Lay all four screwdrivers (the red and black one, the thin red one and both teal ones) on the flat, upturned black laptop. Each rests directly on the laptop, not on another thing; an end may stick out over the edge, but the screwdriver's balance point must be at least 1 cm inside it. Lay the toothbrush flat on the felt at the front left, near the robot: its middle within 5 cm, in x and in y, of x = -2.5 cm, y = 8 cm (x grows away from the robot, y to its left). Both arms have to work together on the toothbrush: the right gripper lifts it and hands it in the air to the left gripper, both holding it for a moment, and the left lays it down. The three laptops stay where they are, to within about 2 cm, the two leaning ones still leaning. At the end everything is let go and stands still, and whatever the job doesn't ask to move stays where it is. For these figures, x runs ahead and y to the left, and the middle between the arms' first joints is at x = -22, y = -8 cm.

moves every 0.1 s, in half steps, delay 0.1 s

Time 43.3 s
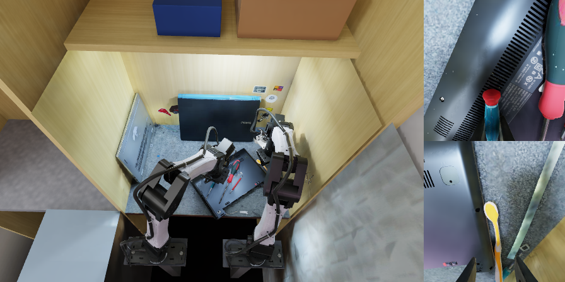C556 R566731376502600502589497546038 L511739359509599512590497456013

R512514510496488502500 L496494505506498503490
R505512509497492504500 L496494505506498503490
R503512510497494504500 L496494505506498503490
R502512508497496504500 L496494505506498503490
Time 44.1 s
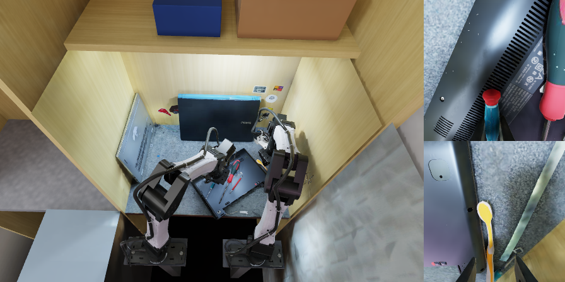C556 R568733377502600500586498551038 L511739359508599514590499456013

L496494505
L496494505
L497494504
L498494501
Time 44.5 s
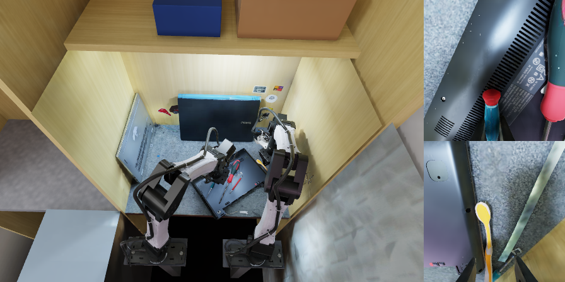C556 R568733377502600500586498552038 L511739359508599514590499456013

L500496500
L502496499
L503496501
L504496498
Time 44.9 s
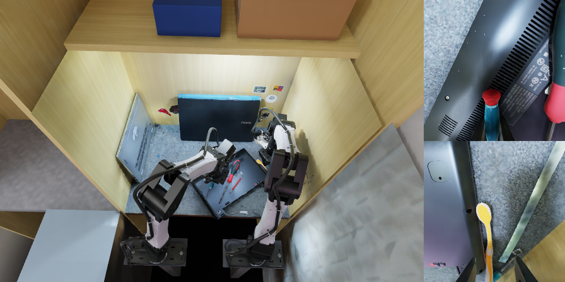C556 R568733377502600500586498552038 L510739359506599515590501457013

L504496500
R498510496500500500478 L504496500
R498518496500498500478 L504496500
R496520493498498501490 L504498498
R494526485 L504498498
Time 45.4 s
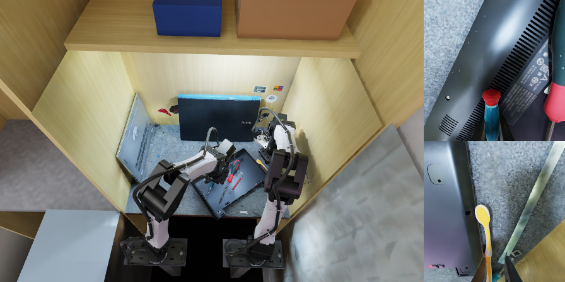C556 R568733378502600502586498552017 L510739360506599516590501457013

R494532480494498501500 L504498498
R492536477492496502500 L504500498
R493530479492496502500
R493530479494496501500
